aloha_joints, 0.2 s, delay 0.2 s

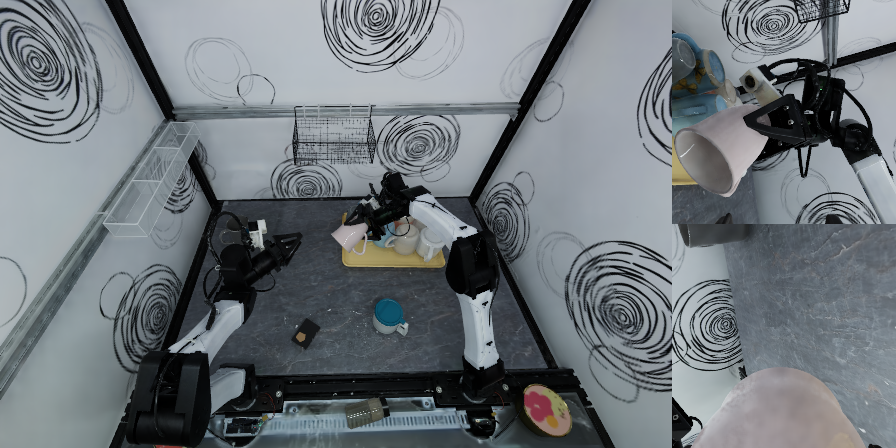R joints 19 128 116 -54 -53 35, 429 -5 183, -4 84 -55, -7 -55 -83, 75. L joints -4 67 28 37 43 -72, 333 165 260, 67 -74 -1, -21 -20 96, 40. Camera -131 69 875, 65 -2 -76, -3 -100 0
[-0.078, 1.169, 0.490, 0.652, 0.755, -1.252, 0.42, 0.339, 2.231, 2.016, -0.939, -0.930, 0.609, 0.79]

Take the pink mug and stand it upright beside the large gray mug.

[-0.259, 1.084, 0.336, 0.908, 0.513, -1.401, 0.42, 0.328, 2.054, 1.786, -0.574, -1.054, 1.004, 0.35]
